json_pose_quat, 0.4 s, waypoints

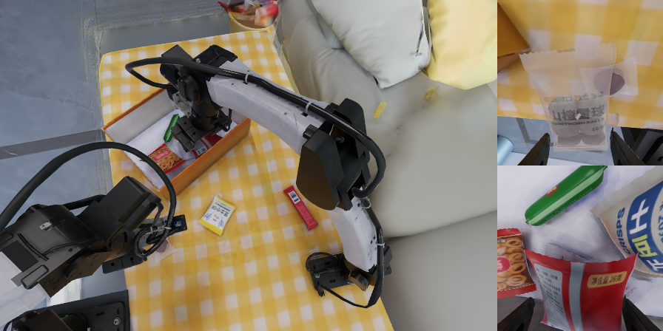R 373 2 57, 0 17 -99, 54 -83 -14, 85. L 158 162 75, 12 2 -99, -99 -9 -12, 55. Camera 90 -17 612, 32 -15 -93, -19 -98 9
{"right": {"position": [0.373, 0.002, 0.057], "rotation": [0.082, -0.956, -0.280, -0.023], "gripper": 0.085}, "left": {"position": [0.158, 0.162, 0.075], "rotation": [0.049, -0.737, 0.673, -0.035], "gripper": 0.055}}

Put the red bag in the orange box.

{"right": {"position": [0.366, -0.001, 0.037], "rotation": [0.087, -0.955, -0.284, 0.003], "gripper": 0.092}, "left": {"gripper": 0.051}}
